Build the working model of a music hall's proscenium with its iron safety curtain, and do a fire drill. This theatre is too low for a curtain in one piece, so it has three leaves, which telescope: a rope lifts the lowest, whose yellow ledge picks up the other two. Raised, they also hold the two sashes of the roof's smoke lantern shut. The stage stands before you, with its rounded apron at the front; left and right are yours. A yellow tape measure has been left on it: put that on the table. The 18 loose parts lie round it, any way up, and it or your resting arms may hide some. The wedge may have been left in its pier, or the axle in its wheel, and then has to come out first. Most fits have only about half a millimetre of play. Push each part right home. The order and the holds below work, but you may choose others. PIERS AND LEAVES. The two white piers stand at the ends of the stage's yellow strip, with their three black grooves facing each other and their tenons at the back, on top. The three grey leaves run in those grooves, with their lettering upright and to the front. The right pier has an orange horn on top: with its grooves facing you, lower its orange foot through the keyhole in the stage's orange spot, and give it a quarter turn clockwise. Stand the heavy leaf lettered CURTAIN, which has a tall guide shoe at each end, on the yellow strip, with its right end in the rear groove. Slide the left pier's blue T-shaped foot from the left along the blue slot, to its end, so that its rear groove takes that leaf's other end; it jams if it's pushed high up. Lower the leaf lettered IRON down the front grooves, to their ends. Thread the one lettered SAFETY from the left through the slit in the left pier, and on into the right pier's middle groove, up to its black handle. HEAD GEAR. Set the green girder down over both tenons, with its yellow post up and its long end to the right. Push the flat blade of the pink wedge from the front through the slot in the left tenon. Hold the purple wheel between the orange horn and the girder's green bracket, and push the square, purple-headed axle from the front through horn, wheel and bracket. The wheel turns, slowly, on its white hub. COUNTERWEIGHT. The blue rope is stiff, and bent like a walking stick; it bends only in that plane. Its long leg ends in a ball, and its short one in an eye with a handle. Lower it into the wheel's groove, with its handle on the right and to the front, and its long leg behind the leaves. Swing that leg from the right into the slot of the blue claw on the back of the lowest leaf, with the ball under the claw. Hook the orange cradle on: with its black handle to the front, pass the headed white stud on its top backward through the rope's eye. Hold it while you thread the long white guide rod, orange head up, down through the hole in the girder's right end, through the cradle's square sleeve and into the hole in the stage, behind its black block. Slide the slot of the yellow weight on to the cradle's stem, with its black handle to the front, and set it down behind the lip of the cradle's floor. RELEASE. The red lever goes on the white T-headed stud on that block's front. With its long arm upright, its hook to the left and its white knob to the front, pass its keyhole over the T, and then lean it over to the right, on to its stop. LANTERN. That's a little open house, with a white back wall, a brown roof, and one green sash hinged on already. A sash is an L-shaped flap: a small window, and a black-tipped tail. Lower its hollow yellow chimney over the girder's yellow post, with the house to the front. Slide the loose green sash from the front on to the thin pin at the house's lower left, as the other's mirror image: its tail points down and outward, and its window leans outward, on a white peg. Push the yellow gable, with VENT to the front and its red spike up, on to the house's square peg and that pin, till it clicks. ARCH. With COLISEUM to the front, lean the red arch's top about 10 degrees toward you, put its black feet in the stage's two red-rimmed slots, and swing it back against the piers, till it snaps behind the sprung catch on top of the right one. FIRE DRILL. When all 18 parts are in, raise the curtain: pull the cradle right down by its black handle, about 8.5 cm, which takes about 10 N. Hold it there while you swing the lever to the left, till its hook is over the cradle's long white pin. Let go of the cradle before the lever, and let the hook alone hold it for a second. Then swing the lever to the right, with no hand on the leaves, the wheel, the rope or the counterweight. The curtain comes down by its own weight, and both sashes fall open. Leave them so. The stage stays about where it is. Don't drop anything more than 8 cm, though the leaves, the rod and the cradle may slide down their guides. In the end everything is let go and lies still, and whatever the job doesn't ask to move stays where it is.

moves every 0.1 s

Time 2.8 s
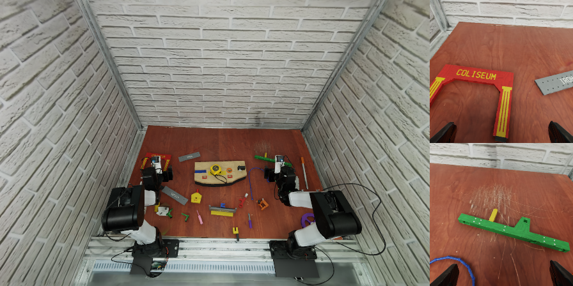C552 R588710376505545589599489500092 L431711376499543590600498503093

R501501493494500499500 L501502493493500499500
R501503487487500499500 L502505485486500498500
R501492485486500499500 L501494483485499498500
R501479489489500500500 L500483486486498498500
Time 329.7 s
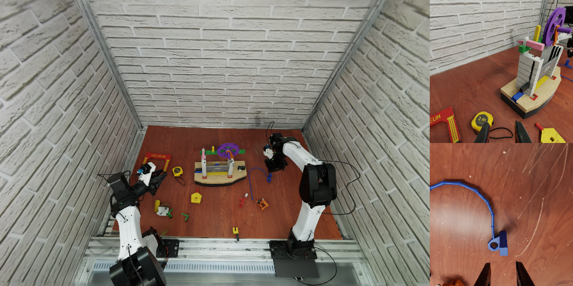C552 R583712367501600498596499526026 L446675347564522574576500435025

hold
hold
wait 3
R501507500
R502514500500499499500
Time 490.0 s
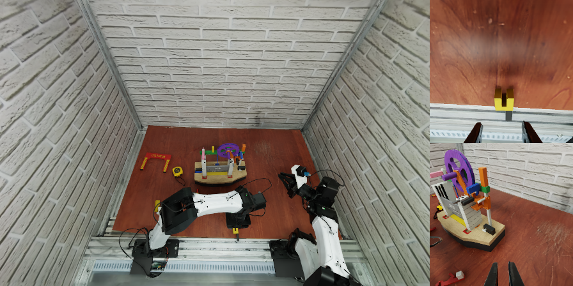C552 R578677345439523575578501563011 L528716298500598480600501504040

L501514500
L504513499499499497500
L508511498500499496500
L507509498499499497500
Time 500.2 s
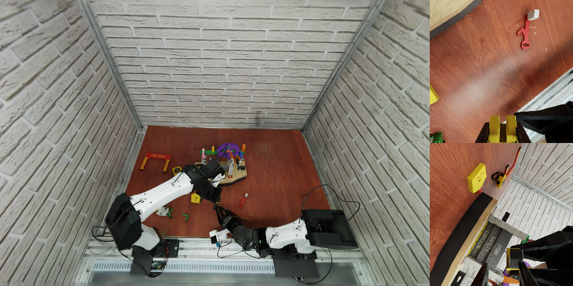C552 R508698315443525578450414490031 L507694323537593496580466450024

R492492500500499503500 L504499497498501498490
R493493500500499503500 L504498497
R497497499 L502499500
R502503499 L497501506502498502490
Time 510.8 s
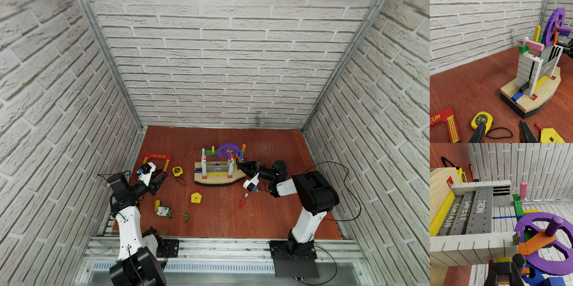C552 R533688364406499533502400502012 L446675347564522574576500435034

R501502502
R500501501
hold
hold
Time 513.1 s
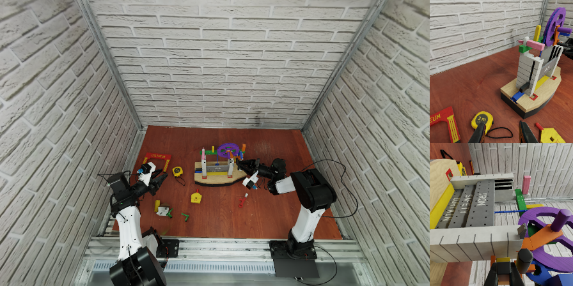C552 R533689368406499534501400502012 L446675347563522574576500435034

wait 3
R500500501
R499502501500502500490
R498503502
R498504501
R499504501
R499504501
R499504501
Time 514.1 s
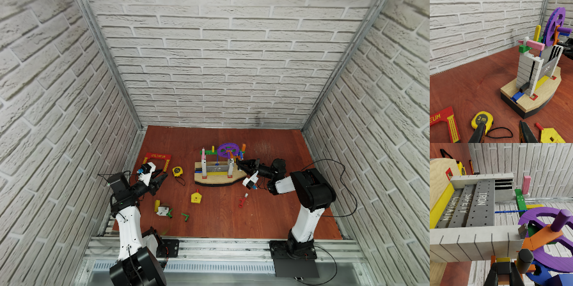C552 R533689368406499534501400501012 L446675347563522574576500435034

R499504501
R499504501
R499504501
R499504501
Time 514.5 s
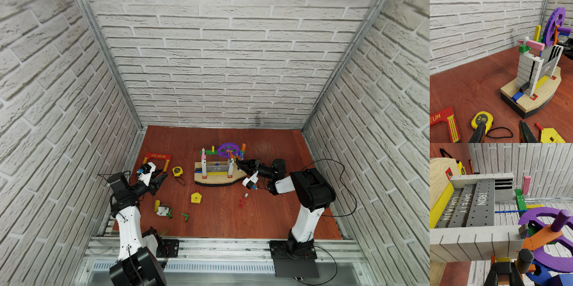C552 R533689368406499534502400501012 L446675347563522574576500435034

R500503502
R500503502
R501503502
R501503502
R501503502
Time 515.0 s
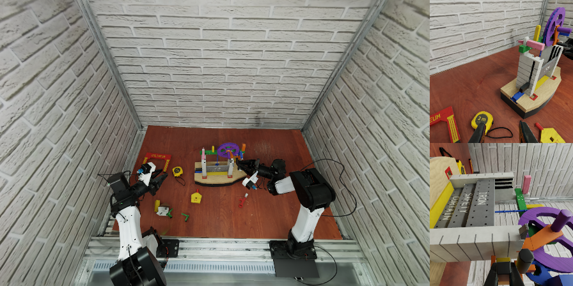C552 R533689368406499535502400500012 L446675347563522574576500435034

R500503502
R500503501
R500504501
R500504501499503500490
R500504501499503500490
R500504501499503500490
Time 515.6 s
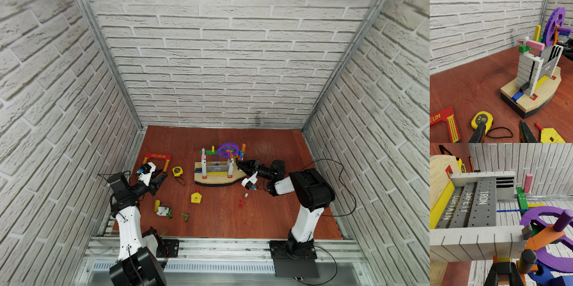C552 R533689368407499537501400500012 L446675347563522574576500435034

hold
hold
hold
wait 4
R500501500499501500514
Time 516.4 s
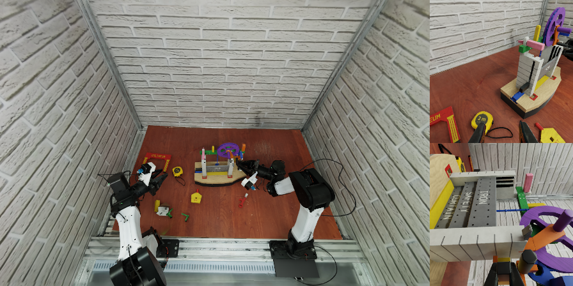C552 R533689368407498537502400500012 L446675347563522574576500435034

R500502500499501500508
R500502500499500500506
R498498494501496500500
R497499493500496500500
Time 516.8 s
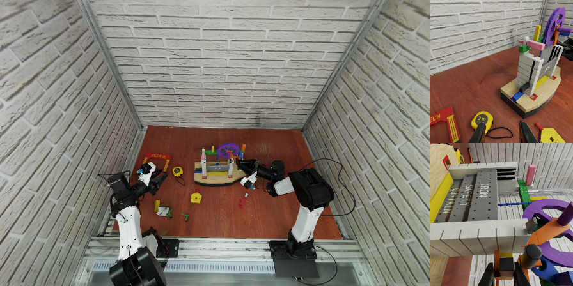C552 R533690370409499541502400501020 L446675347563522574576500435034

R497499493500496500500
R498499493500496500500
R498499494500496500500
R498499494500496500500
R498499495500497500500
R499499496
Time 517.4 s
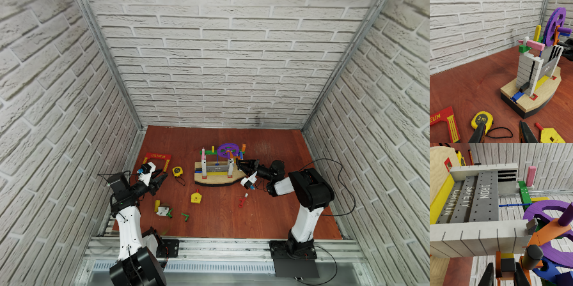C552 R533690370409499541501400501020 L446675347563522574576500435034

R499498496
R499498496
R499498497
R499498497
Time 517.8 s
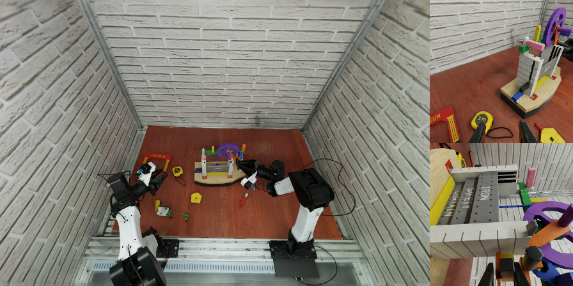C552 R533690369408499540501400502020 L446675347563522574576500435034

R500498498
R500498499
R500498500
R500498501
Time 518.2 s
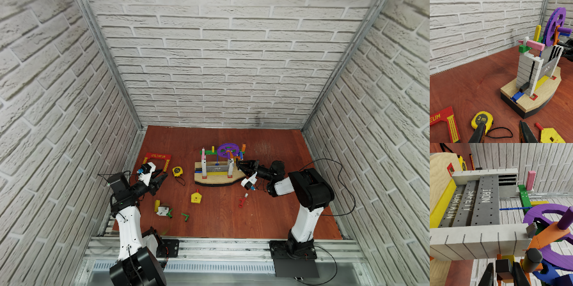C552 R533691368408499538501400502020 L446675347563522574576500435034

R500498501
R501498502
R501498502
R500498501
R500498501
R500496500501499500500
R499494499502499500500
R499495498
R499495498
R499496499
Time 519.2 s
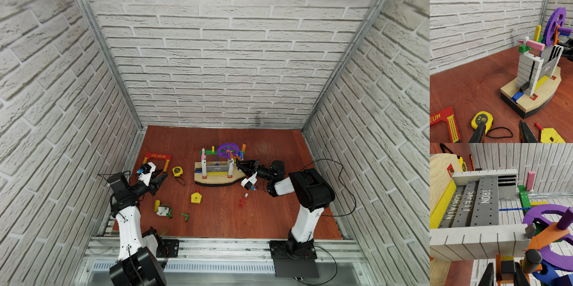C552 R533690368408500538501400502020 L446675347563522574576500435034

R499495499
R504496498
R509496498
R513496496
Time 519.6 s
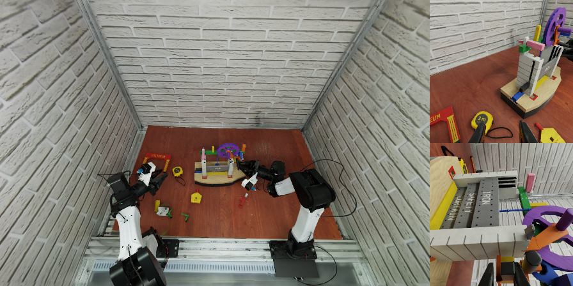C552 R533690367407500537501400502020 L446675347563522574576500435034

R515496496
R514496496
R509496497
R508496497
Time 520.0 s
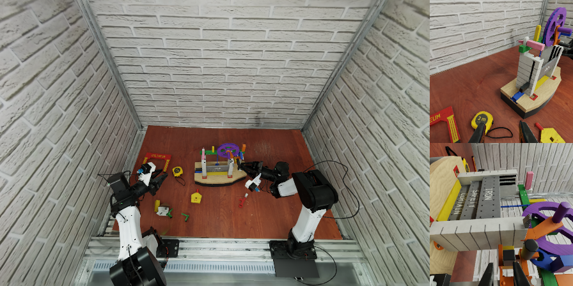C552 R537691366407500538501400503020 L446675347563522574576500435034

R508494497503500501500
R510494497504500501500
R510493497504500501500
R508492498504500501500
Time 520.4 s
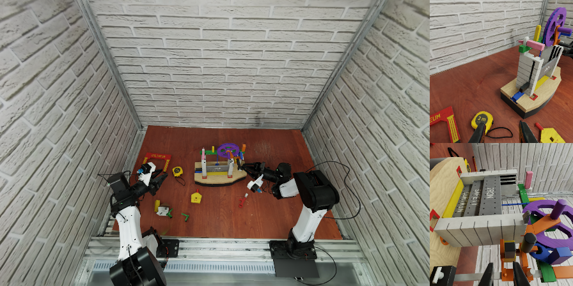C552 R540691365407500538501400503020 L446675347563522574576500435034

R505492498504500501500
R502492499504500501500
R501493500504500500500
R502494501503500500500
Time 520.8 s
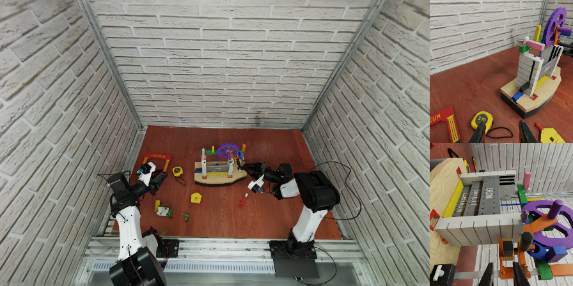C552 R540691365407500537501400503020 L446675347563522574576500435034

R502494501503500500500
R501496501
R501497501
R500498501
R500498501
R500498501
R500498501
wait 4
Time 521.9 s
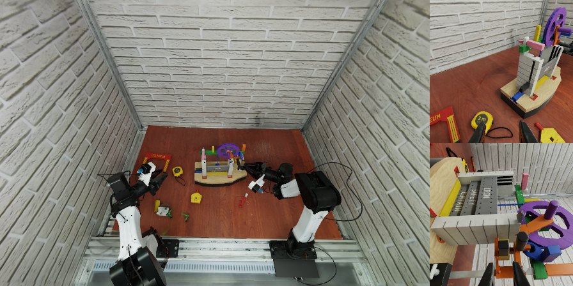C552 R541690364407499537501400501020 L446675347563522574576500435034

R501504502492501501500
R503508502483502502500
R504511501476502503500
R504513499472502503500
R503515497470502504500
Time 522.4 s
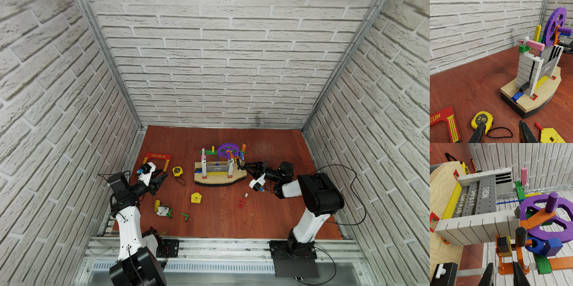C552 R542690365408502538503401512020 L446675347563522574576500435034

R503516496468503504500
R503517495467504504500
R504519494466504504500
R504520494465505504500
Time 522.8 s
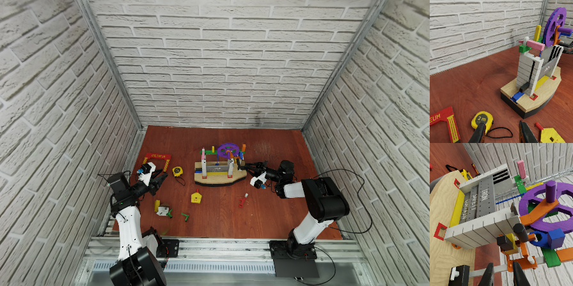C552 R542690364408508539508407537020 L446675347563522574576500435034

R504522493463505504500
R502522492462505504500
R502521491462505504500
R502522491461506504500
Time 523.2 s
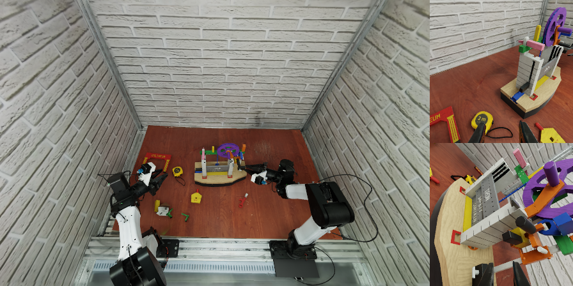C552 R543693362409515540514422561020 L446675347563522574576500435034

R501521491461506504500
R501520492460507504507
R501518492460508504507
R501516493460509503505
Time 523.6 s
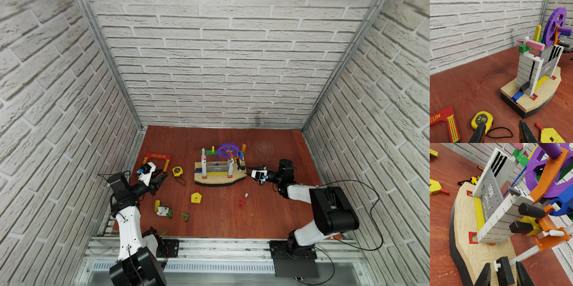C552 R544696360411524539521446581026 L446675347563522574576500435034

R501515492460509503500
R501516491459510503500
R501517490458510503500
R500517488457511502500
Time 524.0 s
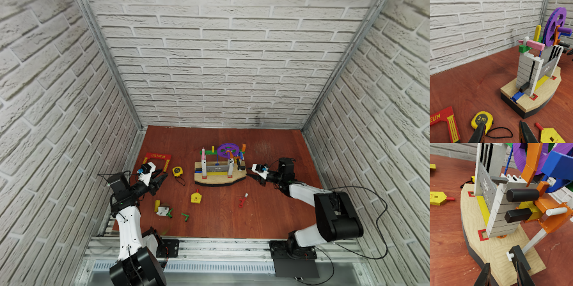C552 R545697359414534539531475592026 L446675347563522574576500435034

R500516488457512502500
R500515486456513501500
R500515485456514501500
R501515484455515500500
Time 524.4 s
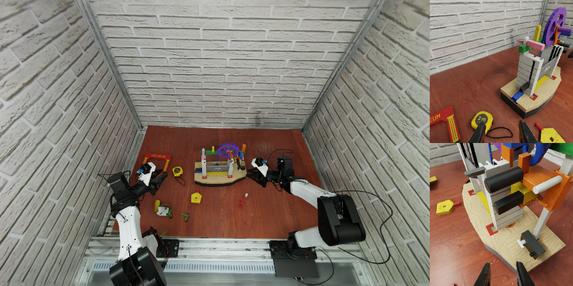C552 R546699358418545535543509590026 L446675347563522574576500435034

R501514483455516499500
R502514482454517497500
R503513481454518496500
R504513479453519495500
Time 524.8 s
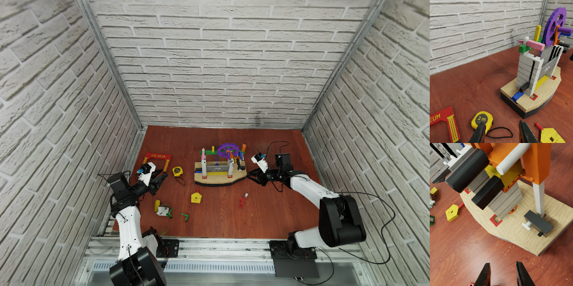C552 R547700356423556529555537575026 L446675347563522574576500435034

R505514478453520493500
R505515476452520491500
R506517476452521489500
R506518475453521487500
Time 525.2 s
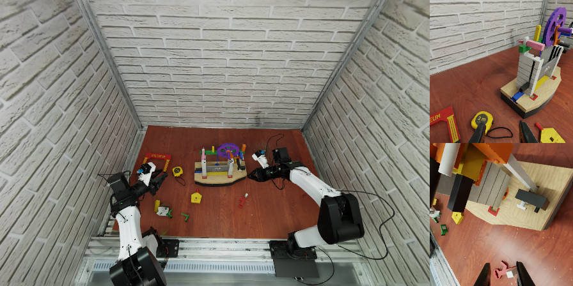C552 R548699353432571518571558541026 L446675347563522574576500435034

R506518474454520486500
R506516475457520486500
R506514477459519485500
R506513477461519485500
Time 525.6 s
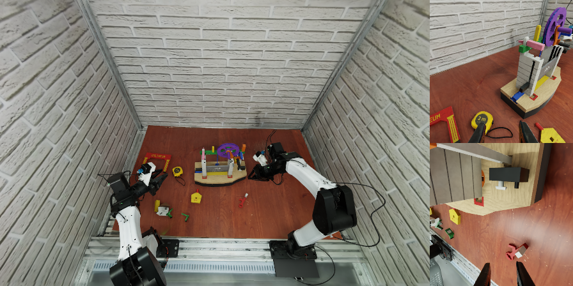C552 R549699351442581504581558506026 L446675347563522574576500435034

R505512478462518484500
R505513477463518484500
R505513477464517483500
R505513476466516483500
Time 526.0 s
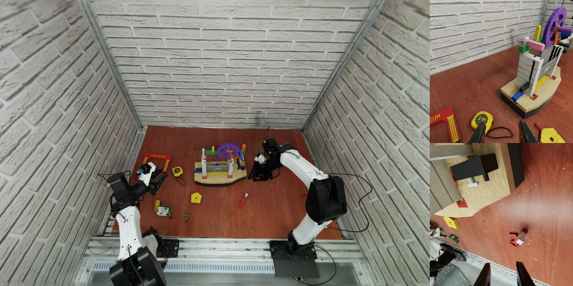C552 R549700350451586490586546477026 L446675347563522574576500435034

R505512477468516483500
R505512477470515483500
R505512478471514483500
R504512479473513483500
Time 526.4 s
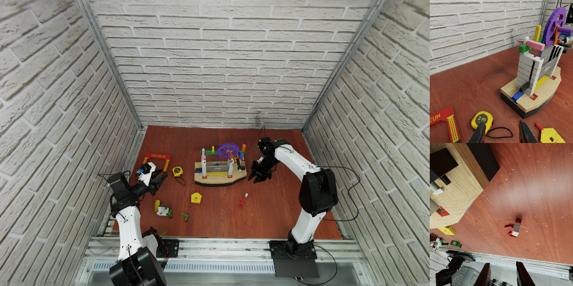C552 R550702348459588478585529457026 L446675347563522574576500435034

R503513479474512483500
R502514481477510484500
R501515483479509485500
R499518483483506488500
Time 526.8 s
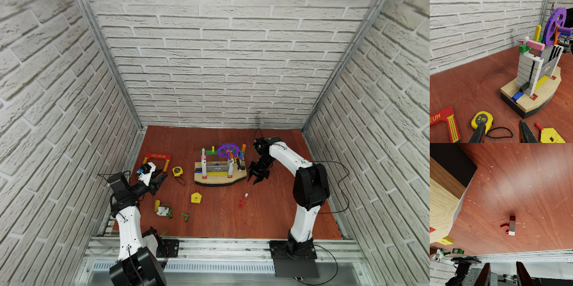C552 R549705348465588469583513445026 L446675347563522574576500435034

R497521483485504491500
R497522479487501493500
R497524477489499494500
R499521478490499495500
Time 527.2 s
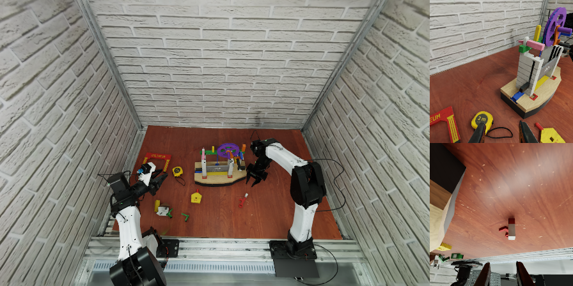C552 R548708346467588466582508443026 L446675347563522574576500435034

R501516481490499495500
R502512485492500496500
R502510486492500496500
R502510485491500496500
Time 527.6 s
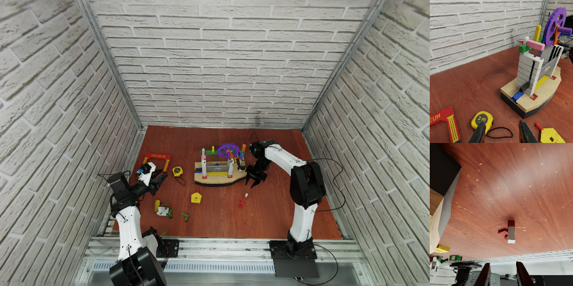C552 R547709345468588465582508443026 L446675347563522574576500435034

R502509485491499496500
R503508485491499496500
R503506487493499496500
R503502491495500497500
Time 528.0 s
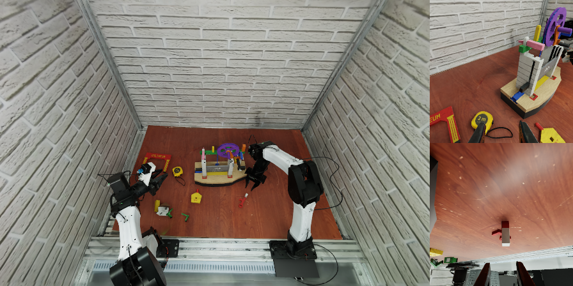C552 R547712342470586460582503443026 L446675347563522574576500435034

R502500496
R501500498
hold
hold
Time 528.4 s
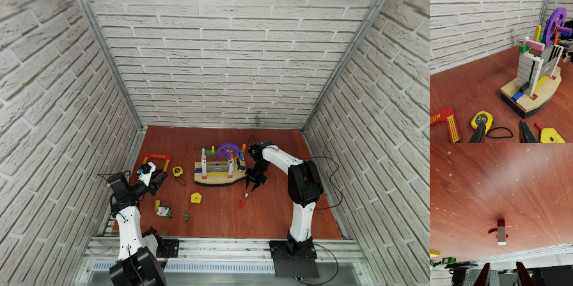C552 R548712341471586458582500443026 L446675347563522574576500435034

hold
R497507498
R495513495
R494516494
R493516497
R493513501504500502500
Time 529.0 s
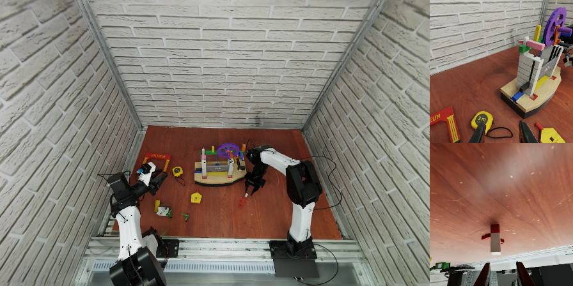C552 R547716337473585455583497444026 L446675347563522574576500435034

R493511503504500502500
R493509503504500503500
R493508504503500503500
R494508503503501502500
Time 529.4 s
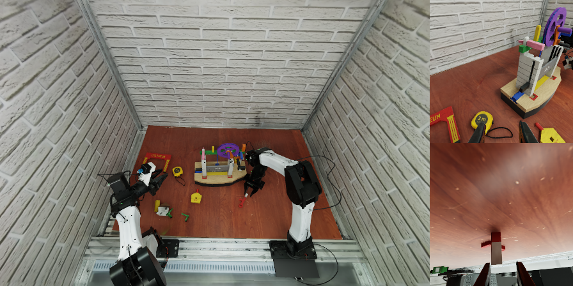C552 R546719337473586456583498444026 L446675347563522574576500435034

R494507502502501502500
R494507501502501502500
R495505503502501503500
R495503504502501503500
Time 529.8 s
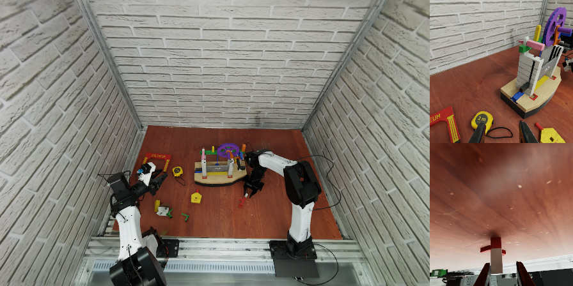C552 R546720336473586456583497444026 L446675347563522574576500435034

R495501504502500503500
R495501504502500503500
R496501504502501502500
R496501504502501502500
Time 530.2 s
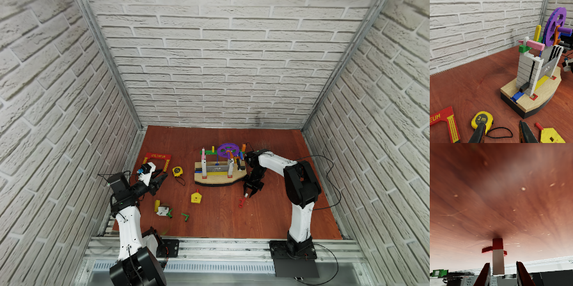C552 R546721337473586457583498444026 L446675347563522574576500435034

R496500503
R497500501
hold
hold
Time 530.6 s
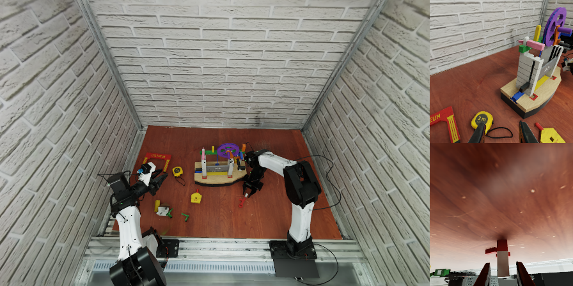C552 R545721337471586458583500444026 L446675347563522574576500435034

hold
hold
R500499500500500500474
R500499500500499500474
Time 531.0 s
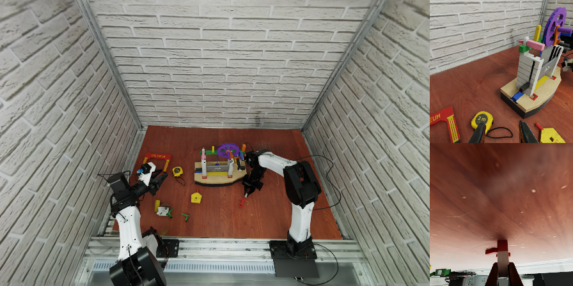C552 R545721337471586458582500443010 L446675347563522574576500435034

R500499500500499500491
R500499500500499500491
R501499500500500500491
R501499500
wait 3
R503487498499500499491
R506475495497500498491
R504471502504498498491
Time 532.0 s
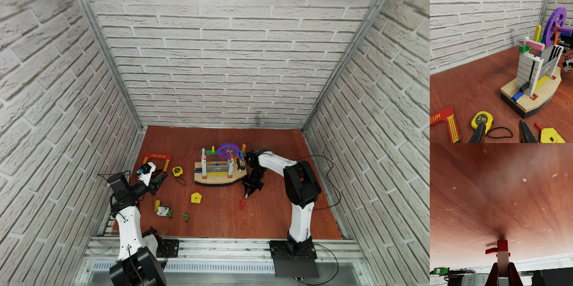C552 R545719336472585456583497444010 L446675347563522574576500435034

R501471511512496499491
R501475516520493499491
R500478519524491499491
R499480521527490499491
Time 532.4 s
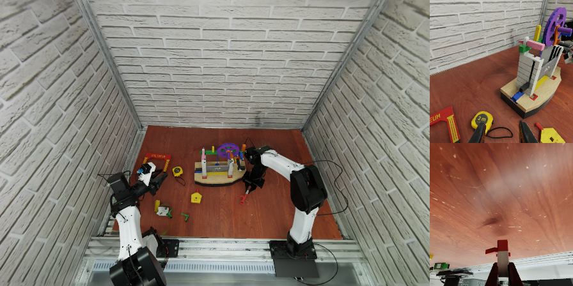C552 R545713338475590465585503447010 L446675347563522574576500435034

R500483523529490498491
R501484525531490497491
R501483529534489495491
R500477535541488494491
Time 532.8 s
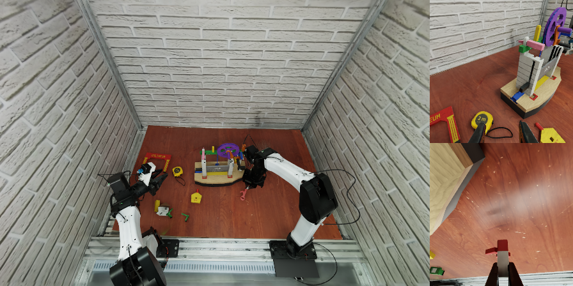C552 R545708342480598490591514460010 L446675347563522574576500435034

R499471540547488493491
R498465541551489493491
R496461542552490493491
R495459541552492493491
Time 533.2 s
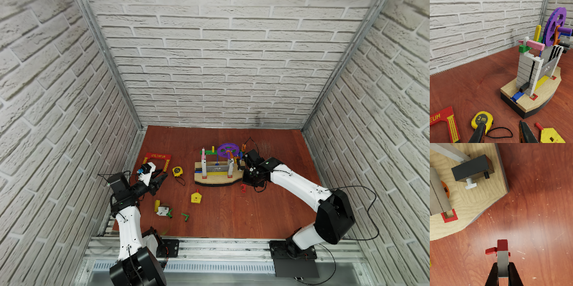C552 R545701347487595527596519481010 L446675347563522574576500435034

R494458539551494493491
R494459536548496493491
R494458534546498494491
R494459532542500495491
